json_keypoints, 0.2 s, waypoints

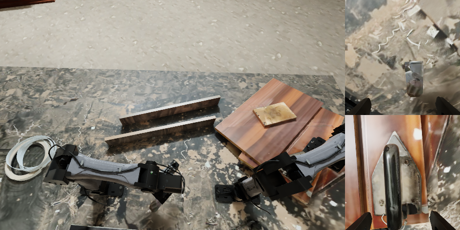R 116 -583 212, 7 -29 -95, -71 -69 16, 72. L -1 41 103, 6 -5 -100, -65 -76 0, 80. Camera -116 -23 897, 51 2 -86, 4 -100 0
{"right": {"points": [108.6, -547.9, 326.4, 149.2, -551.2, 204.5, 83.8, -614.2, 219.2]}, "left": {"points": [-7.7, 47.3, 222.2, -33.3, 2.9, 102.7, 31.7, 78.9, 102.4]}}

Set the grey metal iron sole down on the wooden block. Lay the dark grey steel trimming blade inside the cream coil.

{"right": {"points": [110.4, -551.9, 330.0, 157.1, -556.5, 210.6, 93.4, -620.3, 222.8]}, "left": {"points": [-32.8, 44.8, 214.8, -59.2, 3.3, 94.4, -1.7, 85.4, 95.2]}}
